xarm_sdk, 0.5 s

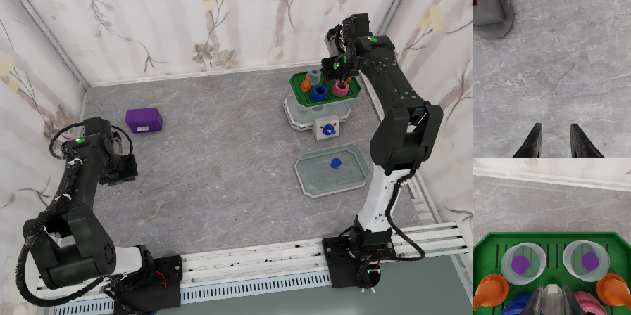R 512 -308 194, 52 6 -85, 12 -99 0, 20. L 268 348 106, 16 2 -99, 15 -99 0, 28. Camera -108 42 872, 46 -3 -89, -11 -99 -2
right.set_servo_cartesian([511.8, -307.7, 194.0, -179.9, -31.3, 6.6])
right.set_gripper_position(175)
left.set_servo_cartesian([267.8, 347.6, 105.7, 179.8, -9.4, 8.8])
left.set_gripper_position(243)

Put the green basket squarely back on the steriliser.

right.set_servo_cartesian([513.4, -307.8, 193.2, -180.0, -31.3, 6.6])
right.set_gripper_position(99)
left.set_servo_cartesian([268.0, 347.6, 105.8, 179.8, -9.5, 8.8])
left.set_gripper_position(244)
